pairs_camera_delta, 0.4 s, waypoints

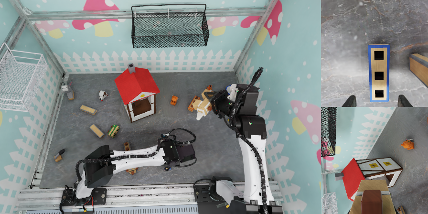R 195 -40 784, -47 -39 79, 41 70 59, 31. L 27 254 910, -4 30 95, 99 -12 8, 49. Camera 986, 2 -51 -86

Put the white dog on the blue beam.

R: position x=+0 y=+0 z=+0 rotation rx=+0.0 ry=+0.2 rz=+0.3 grip=-31 | L: position x=+3 y=+1 z=+5 rotation rx=+1.1 ry=+0.0 rz=-0.5 grip=-1
